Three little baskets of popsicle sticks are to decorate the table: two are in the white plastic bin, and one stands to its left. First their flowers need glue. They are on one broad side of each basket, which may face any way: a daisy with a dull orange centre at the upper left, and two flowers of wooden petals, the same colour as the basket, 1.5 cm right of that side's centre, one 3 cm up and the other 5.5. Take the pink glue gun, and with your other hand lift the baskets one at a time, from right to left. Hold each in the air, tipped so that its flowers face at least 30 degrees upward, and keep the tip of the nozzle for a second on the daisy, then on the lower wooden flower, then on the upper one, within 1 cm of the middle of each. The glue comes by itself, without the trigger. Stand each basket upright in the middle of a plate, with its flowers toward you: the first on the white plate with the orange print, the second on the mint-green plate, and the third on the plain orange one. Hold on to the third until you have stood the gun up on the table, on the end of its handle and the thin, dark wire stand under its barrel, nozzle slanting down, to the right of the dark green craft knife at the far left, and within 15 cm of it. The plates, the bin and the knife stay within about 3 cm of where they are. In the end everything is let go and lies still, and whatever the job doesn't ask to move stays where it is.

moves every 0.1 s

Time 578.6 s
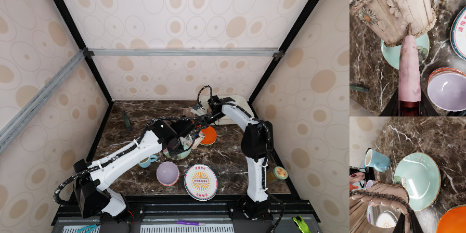C551 R527667363421558480534569564008 L501650328511592537535531412023

L497499500
L497499500
L497499500
L498499500
L498499500
L499498500
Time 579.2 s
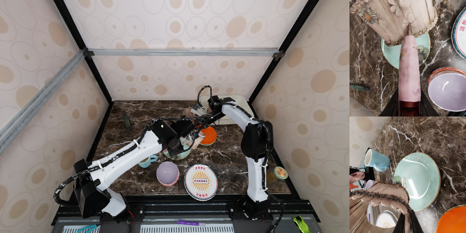C551 R527668363421558480534569564008 L501650328510592537536532412023

hold
hold
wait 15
L494494495499500500490
L487490490498500501490
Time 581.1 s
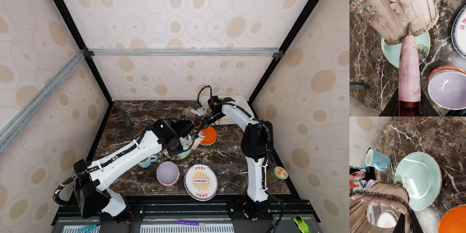C551 R527667362421558479534570563008 L500650328509593537535531412023

L490485492
L497481496500500499490
R501501502 L509483507
R501501502 L516489514501500499490
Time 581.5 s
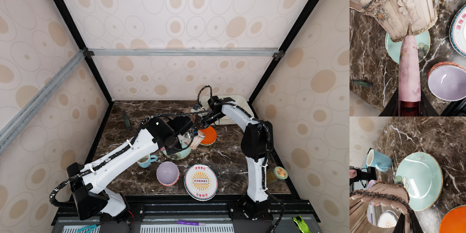C551 R527667362421557479534570563008 L499642327512592539536532413023

R501501502 L516500513
R501501502 L511512510
R501501501 L506516505497500503490
R501501502 L506513505
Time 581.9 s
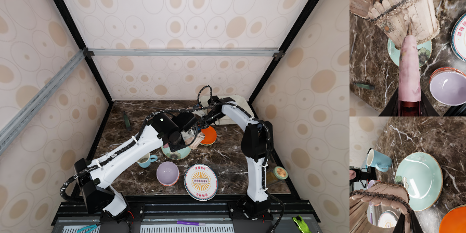C551 R527667362421557479534570563008 L502642330511592539536532413023

L506513505
L506512505
L506511505
L506510504
L506510504
L505510504
L505510504
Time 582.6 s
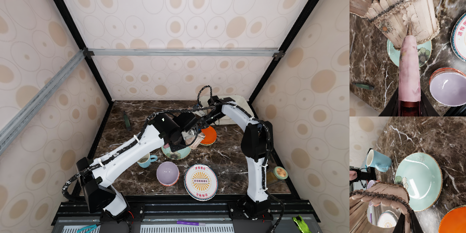C551 R527667362421557479534570563008 L503643330511592538536532412023

L505510504
L504509503
L503507502
L501504500
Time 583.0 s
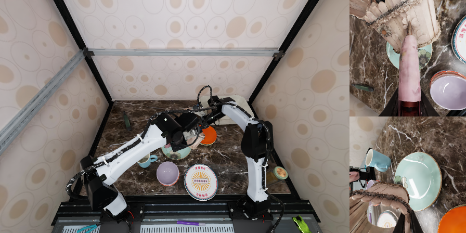C551 R527667363421558479534569563008 L504645331510592538536532412023

L500503499
L499502499
hold
hold
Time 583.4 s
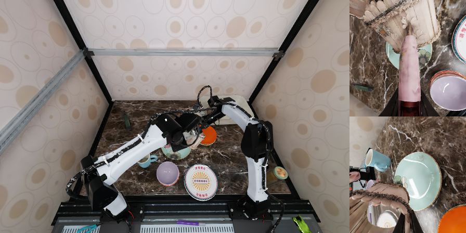C551 R527667363421558479534569563008 L504645331510592538536532412023

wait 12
L490491496499498498490
L481482493499495496490
R504504490509492494493 L471476507500487492490
R507507481518484488494 L466471520503480489490
